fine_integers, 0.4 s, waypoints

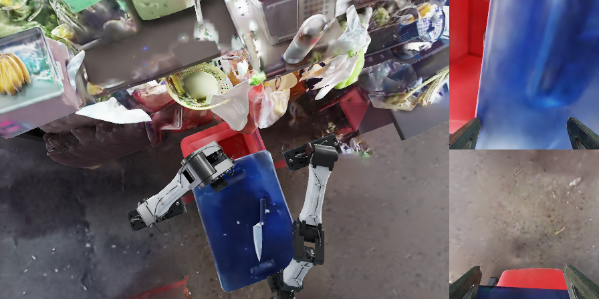R -497 -51 -385, -32 0 -95, 0 100 0, 92. L 50 75 -325, -9 -3 -100, -96 -27 10, 92. Camera 4 -1 867, 13 -1 -99, -35 -94 -4
-49698,-5090,-38522,54,-28191,-22,9176,5043,7494,-32496,24345,-18506,-793,9183

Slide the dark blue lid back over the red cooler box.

-43440,-5516,-40128,-413,-30774,88,9220,5042,7498,-32496,24362,-18489,-811,9220
